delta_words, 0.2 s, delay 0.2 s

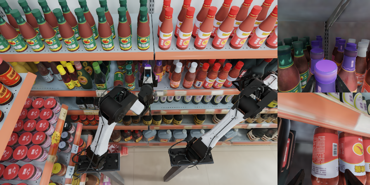R 568 785 590, -30 63 72, -91 4 -41, 67. L 37 711 612, 2 -13 99, 100 -2 -3, 34. Camera 881, -2 84 55, 100 2 0

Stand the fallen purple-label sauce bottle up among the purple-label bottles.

R right 0 tipaway 0 close 1 L right 3 down 13 tipnear 1 cw 2 tipleft 1 close 34
